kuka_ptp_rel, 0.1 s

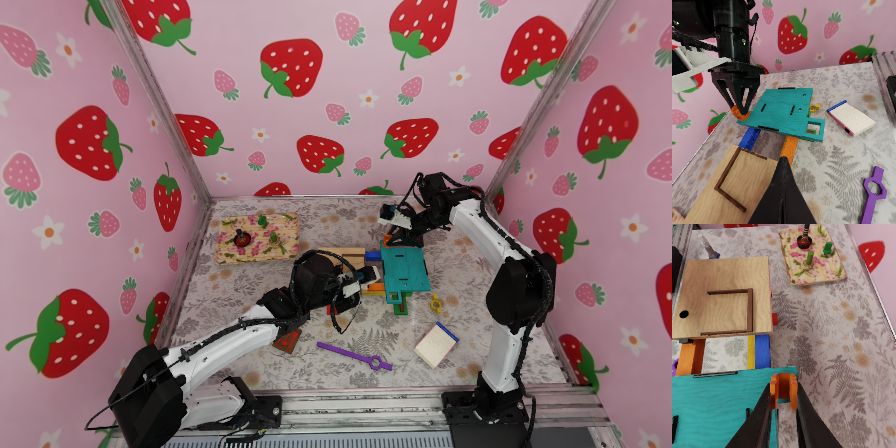R joints 15 114 105 -64 -37 -64, 399 -98 192, 8 65 -76, 99 -10 1, 24. L joints -46 72 47 -1 15 27, 244 -9 225, 41 -81 -42, -90 -30 -30, 0. Camera -107 71 893, 63 -1 -78, -2 -100 0

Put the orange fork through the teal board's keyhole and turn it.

R: PTP_REL {A1 0.46, A2 -2.01, A3 -2.95, A4 3.32, A5 1.47, A6 4.28}
R: GRIP(0.0)
